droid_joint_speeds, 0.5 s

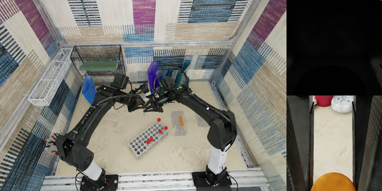R joints 30 109 99 -48 -57 -53, 317 44 239, -19 86 -47, 98 20 -2, 15. L joints -25 93 97 -61 37 42, 315 53 288, 15 -73 -66, -98 -20 1, 20. Camera -107 58 887, 63 -1 -78, -3 -100 -1

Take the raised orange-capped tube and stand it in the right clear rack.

[-0.05, -0.05, -0.06, -0.01, -0.01, -0.03, 0.89, 0.07, -0.03, 0.07, -0.14, 0.03, 0.07, 0.64]
